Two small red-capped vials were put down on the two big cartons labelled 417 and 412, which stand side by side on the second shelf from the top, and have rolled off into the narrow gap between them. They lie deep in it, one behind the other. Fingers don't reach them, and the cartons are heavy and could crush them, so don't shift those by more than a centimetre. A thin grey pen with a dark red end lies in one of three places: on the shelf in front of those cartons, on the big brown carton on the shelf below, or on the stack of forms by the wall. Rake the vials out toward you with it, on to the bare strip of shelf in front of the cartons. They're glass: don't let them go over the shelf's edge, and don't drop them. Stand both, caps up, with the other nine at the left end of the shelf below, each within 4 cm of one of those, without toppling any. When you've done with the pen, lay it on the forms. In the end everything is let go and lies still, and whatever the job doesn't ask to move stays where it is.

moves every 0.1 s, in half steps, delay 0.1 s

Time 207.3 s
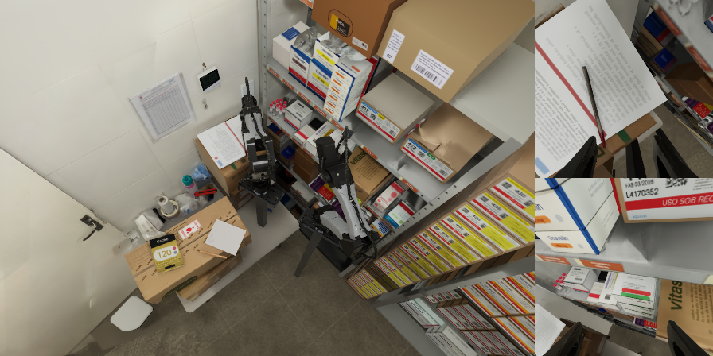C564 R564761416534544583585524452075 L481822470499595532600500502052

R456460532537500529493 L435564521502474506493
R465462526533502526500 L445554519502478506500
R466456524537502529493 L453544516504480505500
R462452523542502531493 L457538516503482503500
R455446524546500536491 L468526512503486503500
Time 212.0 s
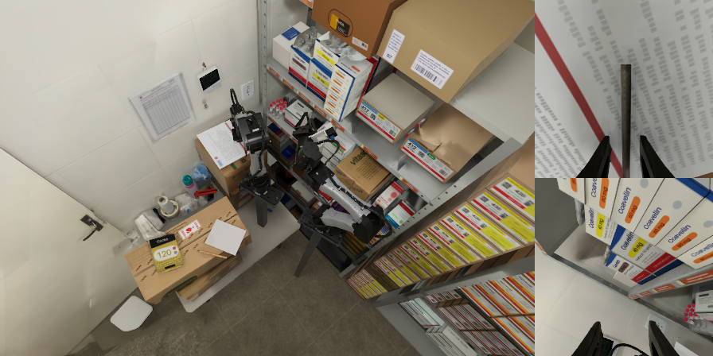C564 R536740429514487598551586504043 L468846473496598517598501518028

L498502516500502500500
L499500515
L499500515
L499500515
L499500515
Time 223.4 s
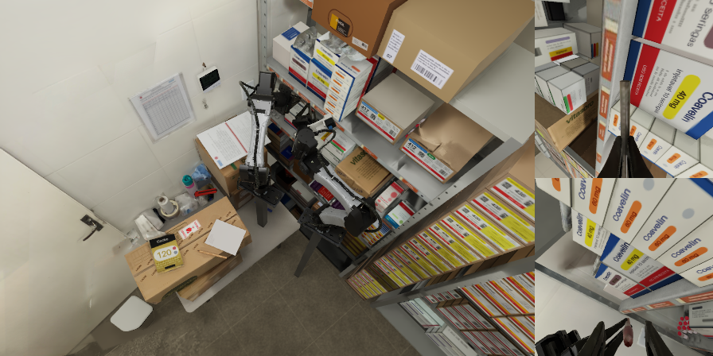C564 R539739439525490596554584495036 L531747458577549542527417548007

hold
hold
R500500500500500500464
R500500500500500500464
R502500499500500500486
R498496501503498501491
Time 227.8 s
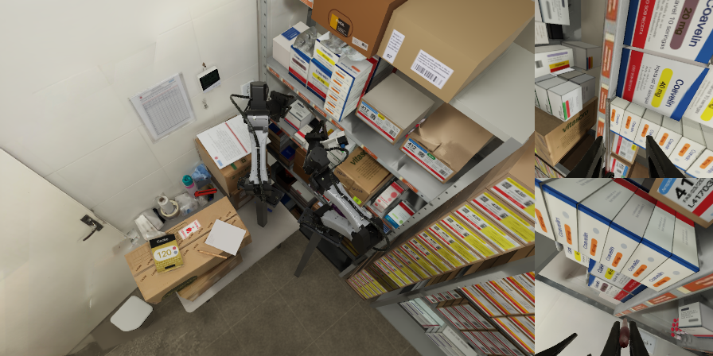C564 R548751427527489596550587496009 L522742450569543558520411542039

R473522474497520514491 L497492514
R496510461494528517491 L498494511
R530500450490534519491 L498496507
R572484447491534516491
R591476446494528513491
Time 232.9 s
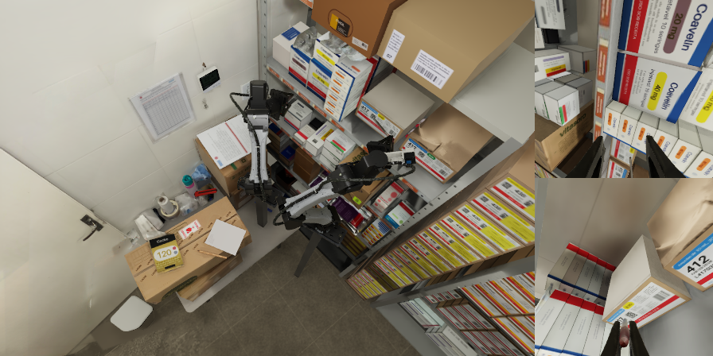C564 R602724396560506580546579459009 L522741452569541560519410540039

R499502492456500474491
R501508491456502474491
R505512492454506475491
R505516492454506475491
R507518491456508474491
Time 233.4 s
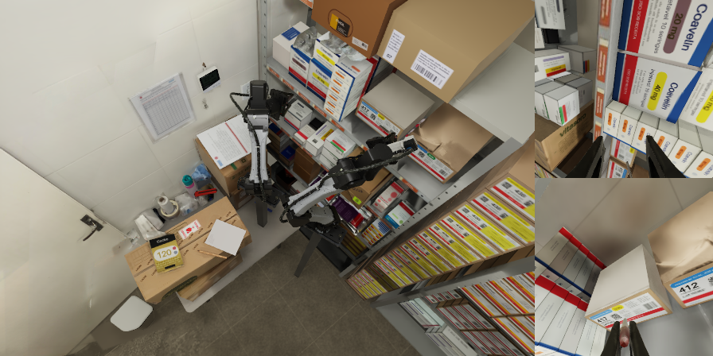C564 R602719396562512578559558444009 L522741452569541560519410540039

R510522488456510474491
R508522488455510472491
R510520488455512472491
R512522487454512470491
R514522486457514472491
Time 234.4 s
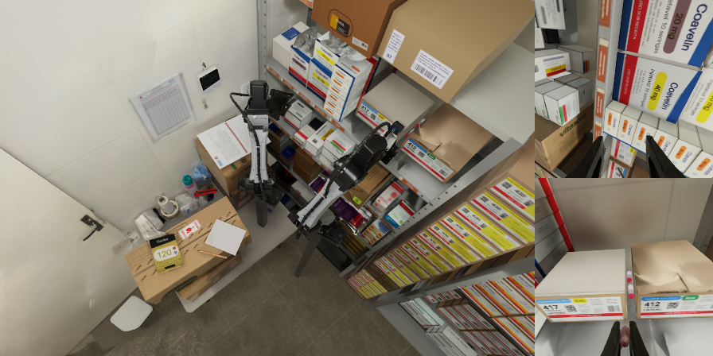C564 R603721395573518566567501426009 L522741452569541560519410540039

R503514492494506500491
R502514495494504502491
R500514496
R500514496
R499514496
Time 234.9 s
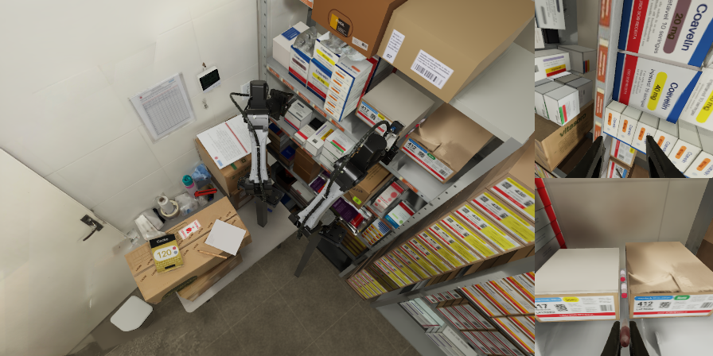C564 R604721395575519564565498424009 L522741452569541560519410540039

R499514498
R499510498
R497506499
hold
hold
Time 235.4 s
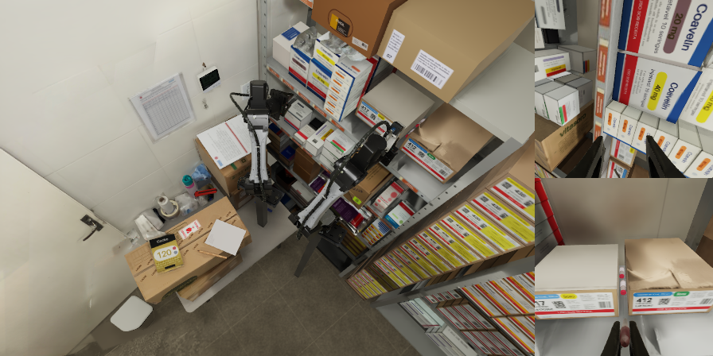C564 R604722394575521563565498424009 L522741452569541560519410540039

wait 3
R510498509
R519498516499500503491
R536496533498500505491
R555492548497498508491
R565490558497498508491
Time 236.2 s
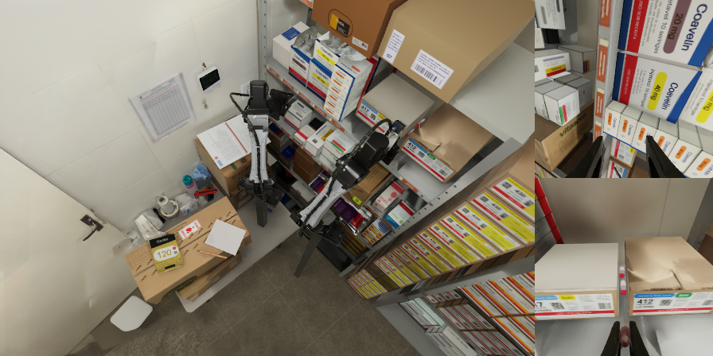C564 R606723397574523563565498424009 L522741452569541560519410540039

R569488561498498505491
R544486541
R543478539502500499491
R546470542
R536466533507500495491
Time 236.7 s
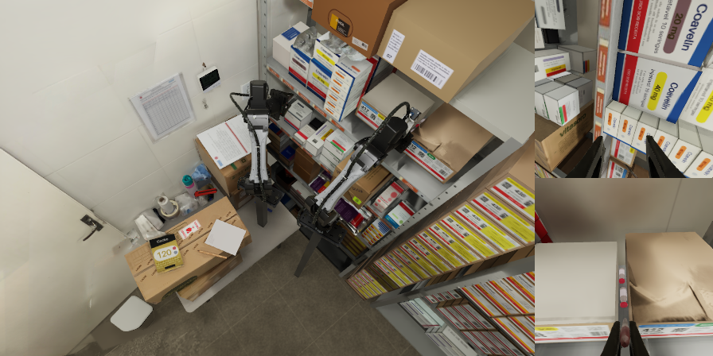C564 R619724408572532562565498424009 L522741452569541560519410540039

R546480542502500499491
R549484543503500501491
R541478535
R538490532501500502491
R535490529
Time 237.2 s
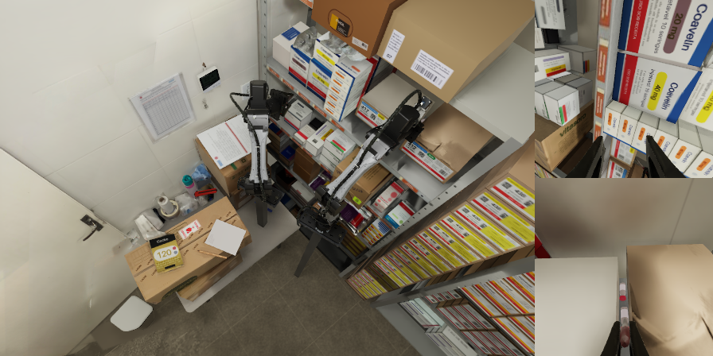C564 R628724416571534561566498425009 L522741452569541560519410540039

R532488528503498501491
R523494521
R521498520
R517500517501500502491
R518500514
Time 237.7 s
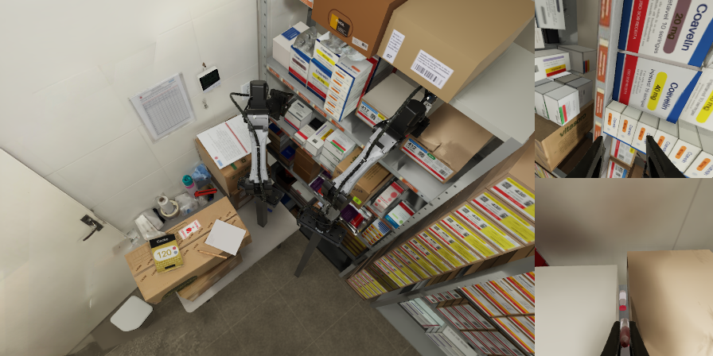C564 R633723420571535561566498425009 L522741452569541560519410540039

R519498516
R517500515
R517498515501498502491
R517496515
R514496514
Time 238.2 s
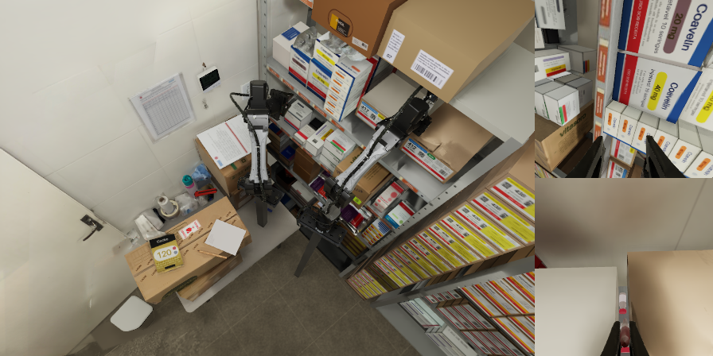C564 R635724422571536561566498425009 L522741452569541560519410540040

R510500509
R507500506
R507498506
R507498506
R507498506
R506498504
R503498503
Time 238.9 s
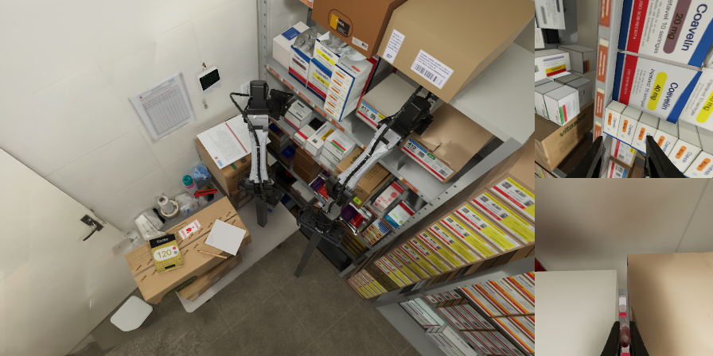C564 R636724423571536561566498425009 L522741452569541560519410540040

R501496502
R499496503
R498496501
hold
hold
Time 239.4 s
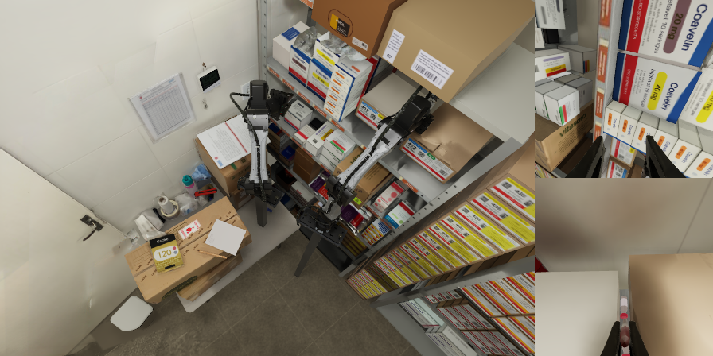C564 R636724424570536561566499425009 L522741452569541560519410540040

R503504501500502500491
R503510503499502503491
R508520503497502503491
R511528502494502507491
R512534504494502507491
R510534505494502507491
R503528501494502507491
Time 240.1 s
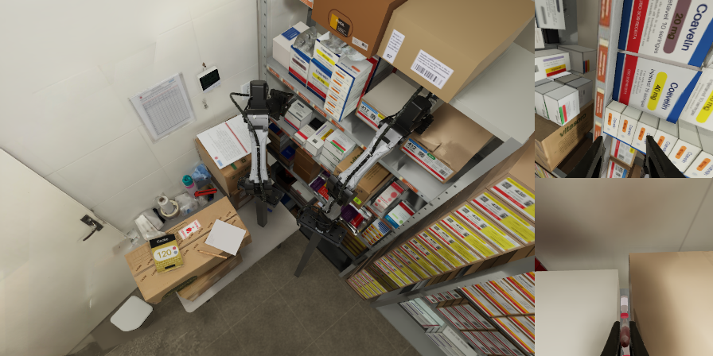C564 R637727424569539561566499425009 L522741452569541560519410540040

R498518494
R491514486
R483514479
R471510470498502501491
R460498462501502497491
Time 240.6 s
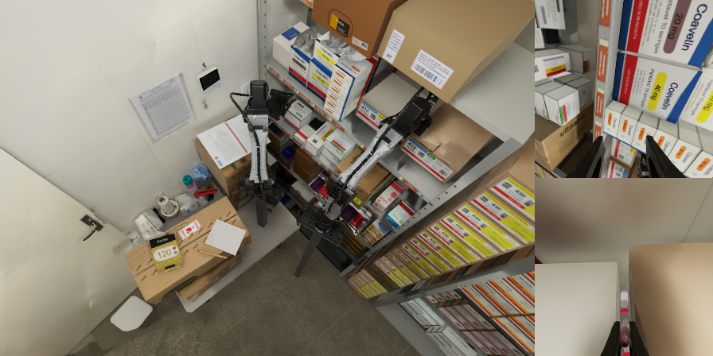C564 R637730424569541560566499425009 L522741452569541560519410540040

R456498457
R456498459502502495491
R459502460
R462502461
R464498462502502495491
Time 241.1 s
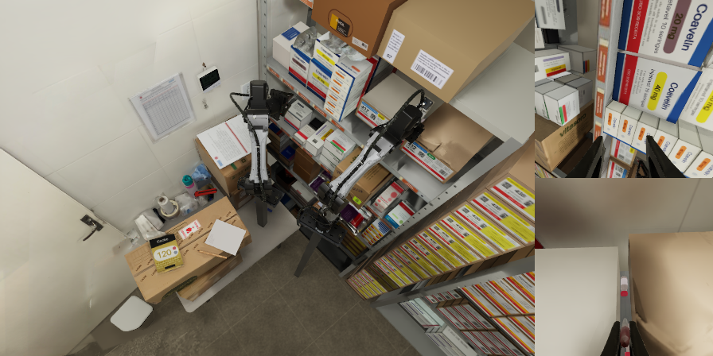C564 R628729417569539561566499425009 L522741452569541560519410540040

R462500463502502495491
R462502463
R462500463502502495491
R464500462502502495491
R464506462
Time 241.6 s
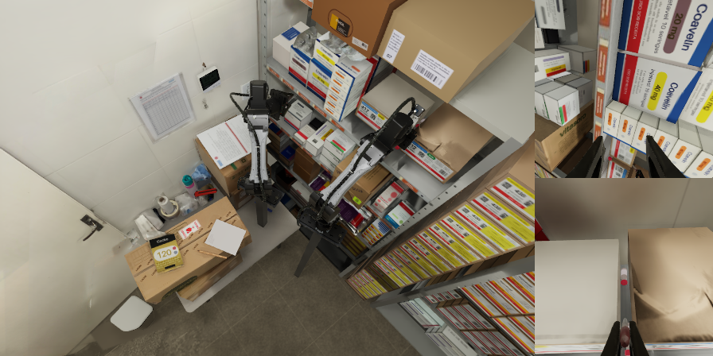C564 R621729411570537561566499425009 L522741452569541560519410540040

R464504462502502495491
R465508464
R467510465
R470508467501502497491
R474514471
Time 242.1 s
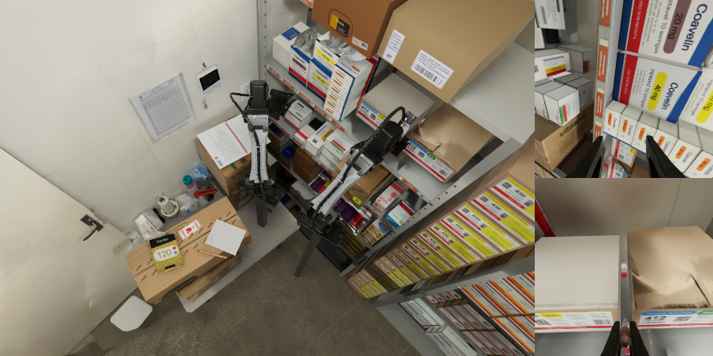C564 R614728405571532562566499425009 L522741452569541560519410540040

R477518473498502501491
R481516479
R487518483
R495516491496502501491
R500514496
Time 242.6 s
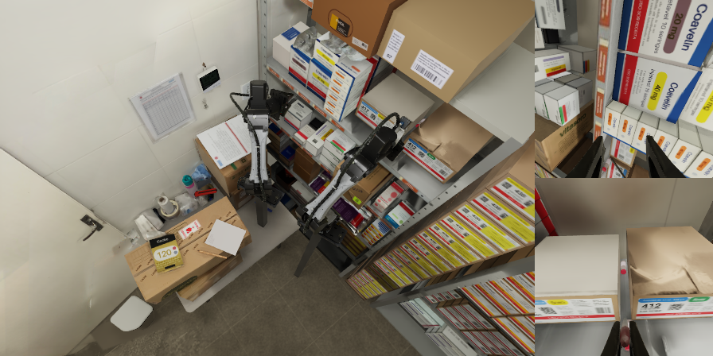C564 R611728401572530563566499425009 L522741452569541560519410540040

R500504496498502501491
R500494496499502498491
R492482479502506495491
R484470463506510489491
R482478453507512491491
R484486448505514492491
R486492452503514492491
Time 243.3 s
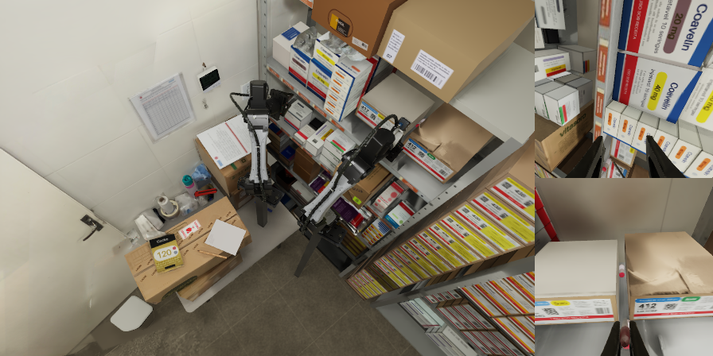C564 R609724396575524561563499422009 L522741452569541560519410540040

R491504465501510497491
R494510474499508498491
R500516478498510501491
R497514480498508501491
R495510476499508498491
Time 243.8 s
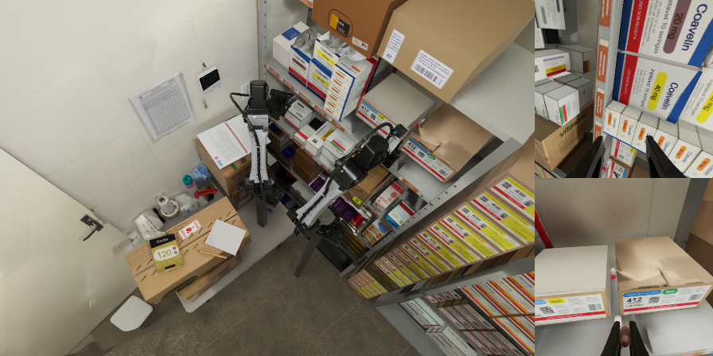C564 R606722392579520558560499420009 L522741452569541560519410540040

R496510474499510498491
R497510480498508501491
R498508488
R500510489
R498510490
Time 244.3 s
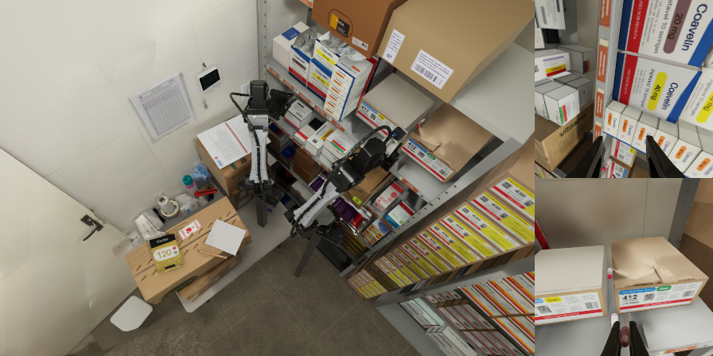C564 R606722389580519556557499418009 L522741452569541560519410540040

R499510492
R497510493
R499508492
R500508494
R501506497
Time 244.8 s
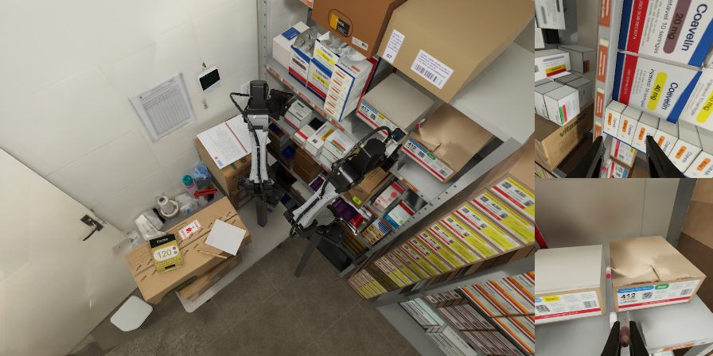C564 R605723388581519555557499418009 L522741452569541560519410540040

R502506499
hold
hold
hold
hold
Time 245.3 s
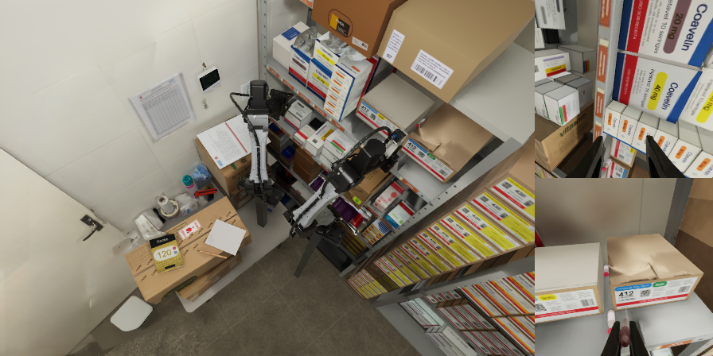C564 R606724388582521554555499417009 L522741452569541560519410540040

hold
R505500509500498500491
R513500517499496503491
R519506527496494506491
R527512537495492508491
R525518537495492508491
R520522529495492508491
R508518521496494506491
R503518518497494503491
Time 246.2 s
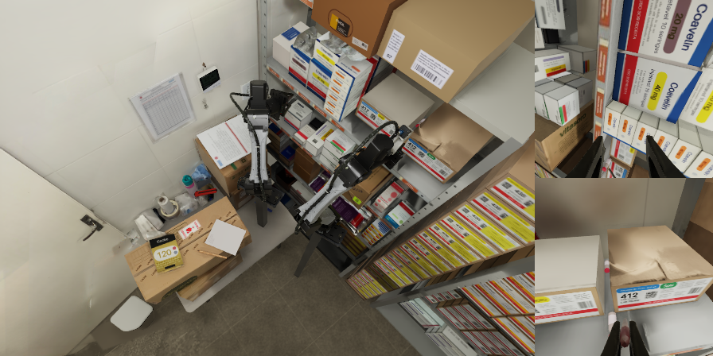C564 R611728392579528554557499418009 L522741452569541560519410540040

R497514520497492503491
R492510523499488503491
R486500525500486500491
R483500528500484500491
R478500532500482500491
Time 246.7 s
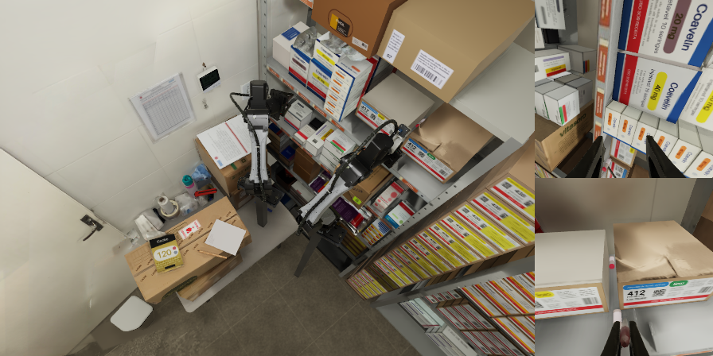C564 R609730396576530558561499421009 L522741452569541560519410540040

R478500532500482500491
R479500529500484500491
R480500527500484500491
R485500523500488500491
R489500517500490500491
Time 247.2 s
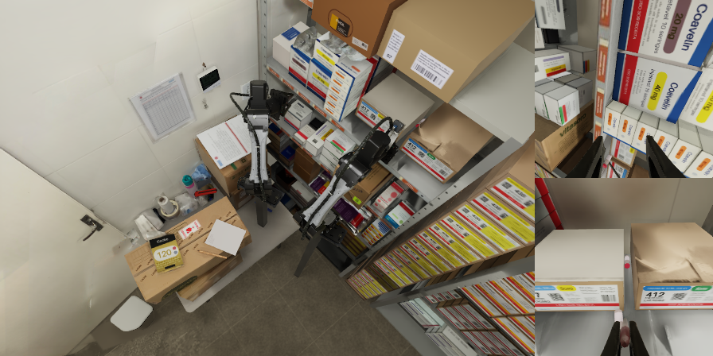C564 R606730400570530565568499427009 L522741452569541560519410540040

R495496510502494499491
R499492503502498499491
R499480492505502496491
R498470484508504493491
R492458473511506489491
R487450466512506487491
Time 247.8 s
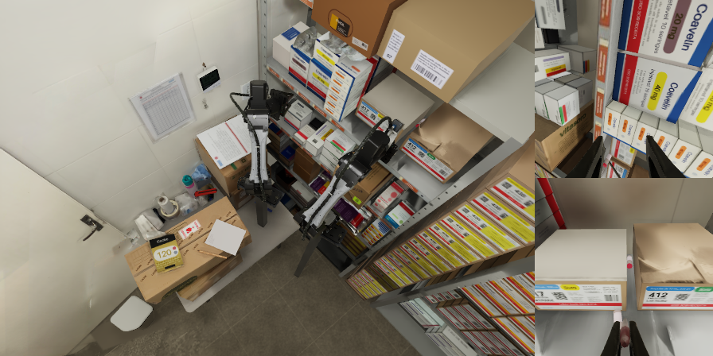C564 R605729399571529564568499426009 L522741452569541560519410540040

R487454471510504488491
R486464475509502490491
R487472482507502491491
R492482495504498494491
R494486500
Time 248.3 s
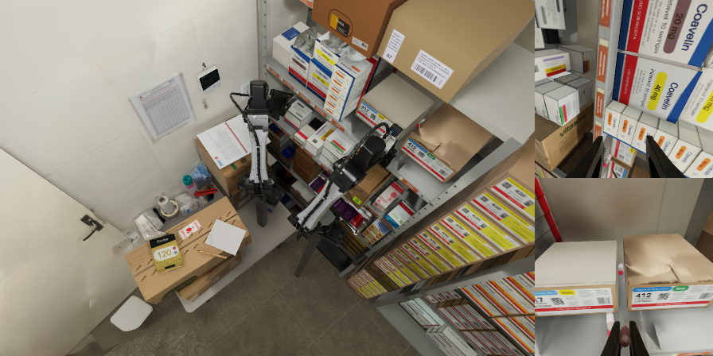C564 R603724393575522562564499423009 L522741452569541560519410540040

R496488501
R496488501
R496488501
R495488504
R495488504
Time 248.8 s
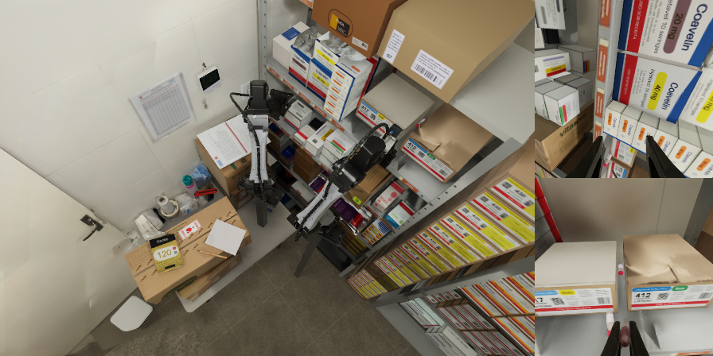C564 R603724393575522563564499423009 L522741452569541560519410540040

R496488501
R498490501
R498492501
R500496500
R500496500
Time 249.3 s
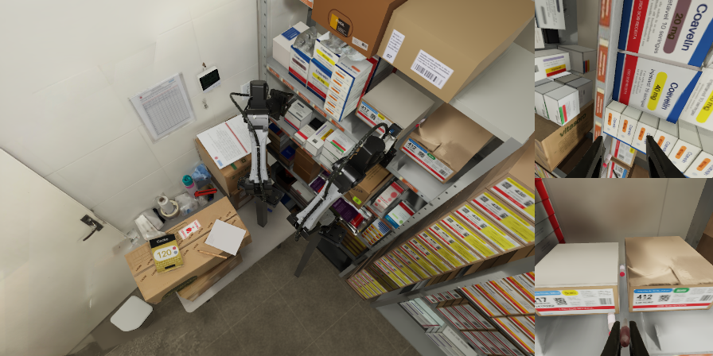C564 R603723394574520564565499424009 L522741452569541560519410540040

hold
hold
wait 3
R510500509499502503491
R519498516
R541496534496500506491
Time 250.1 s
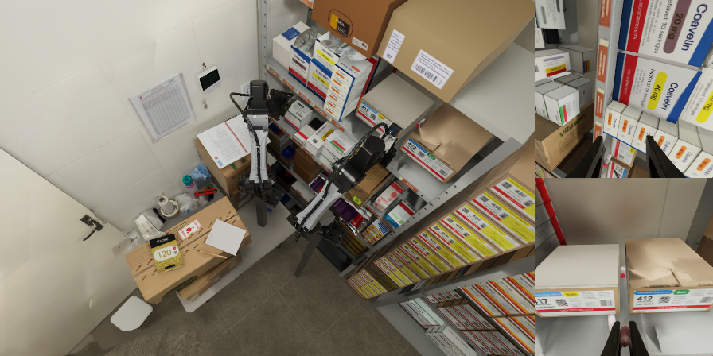C564 R603722394574519564566498425009 L522741452569541560519410540040

R559500548493502509491
R572504560493502509491
R574508566493500509491
R553508544496502506491
R548496542499500503491
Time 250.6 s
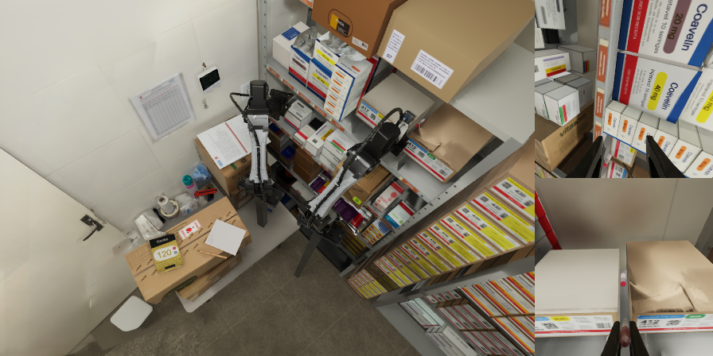C564 R616722406573527563566499425009 L522741452569541560519410540040

R550494545499500503491
R539486534
R550496545
R554504550498500505491
R544500543
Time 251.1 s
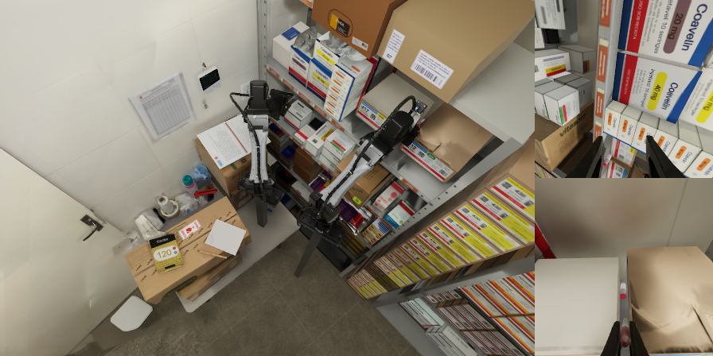C564 R625721413572528563566499425009 L522741452569541560519410540040

R550502547
R552504551497500503491
R542500542
R551504549497500503491
R553510548496500506491
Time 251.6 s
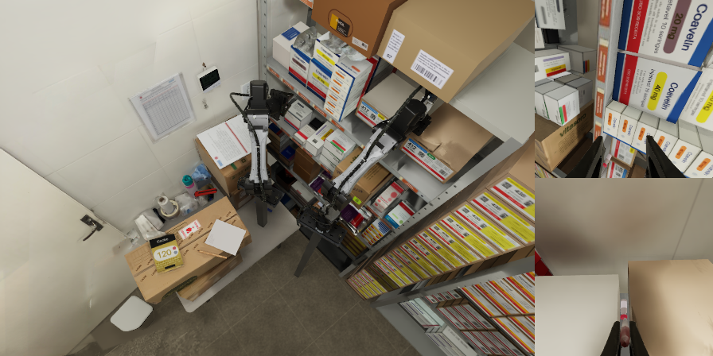C564 R635720422572529563566499425009 L522741452569541560519410540040

R544508543496500506491
R541522540495500508491
R534532534492500512491
R534528534493500509491
R525528527493500509491
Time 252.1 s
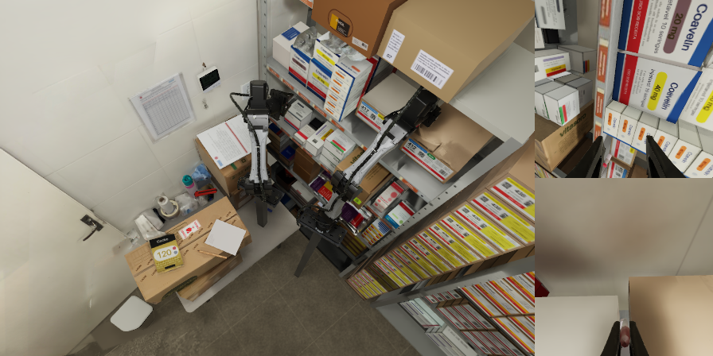C564 R644718430572528563566499425009 L522741452569541560519410540040

R519536523491500510491
R516534520493500509491
R516532520493500509491
R517534521493500509491
R516532520493500509491
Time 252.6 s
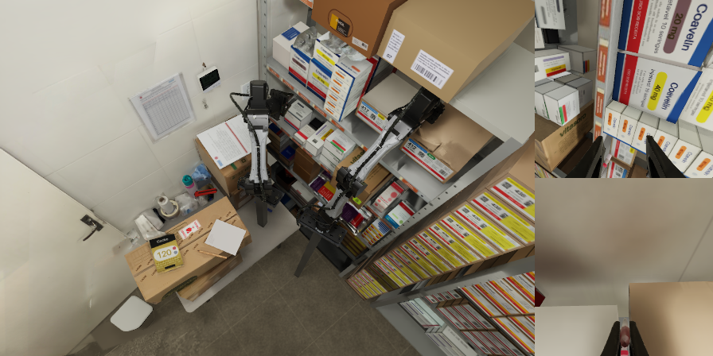C564 R647719432572529563566499425009 L522741452569541560519410540040

R515536518493500509491
R515536518493500509491
R513534517493500509491
R510532515493500509491
R507530512495500508491
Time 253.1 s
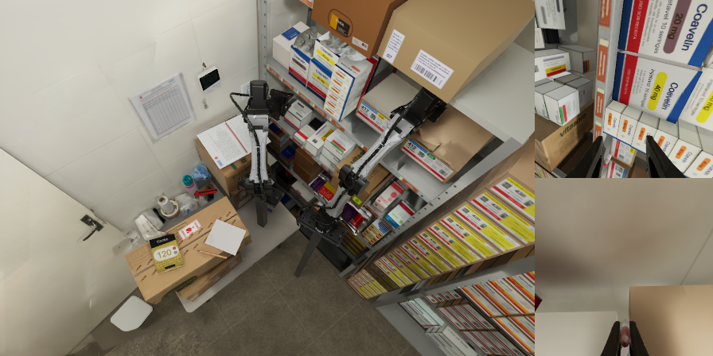C564 R649720434572530563566499425009 L522741452569541560519410540040

R504530509495500508491
R504530509495500508491
R504530509495500508491
R504530509495500508491
R505528507495500508491
R505526507495500508491
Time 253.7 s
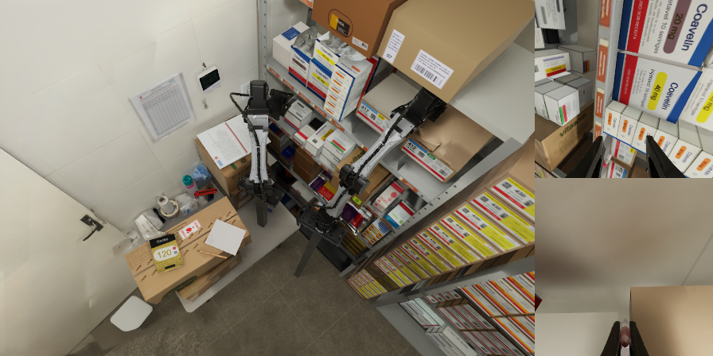C564 R649721435571531563567499425009 L522741452569541560519410540040

R506522504496500506491
R503510501
hold
R497492497
R497492497
